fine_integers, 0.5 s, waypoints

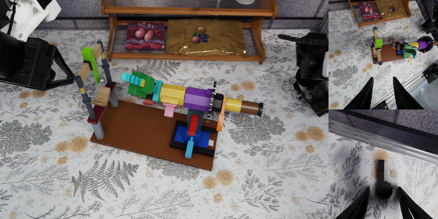R 415 -446 16, 21 -59 -78, -94 -33 0, 60. L 277 174 268, 40 -39 -83, -40 -89 23, 43. Camera -30 4 590, 59 -2 -81, -2 -100 1
41506,-44615,1552,21608,-15270,7682,6015,27707,17350,26766,26792,-4842,6950,4336

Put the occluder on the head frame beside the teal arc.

41603,-44631,1638,21557,-15198,7724,0,27707,17351,26766,26773,-4849,6965,4342
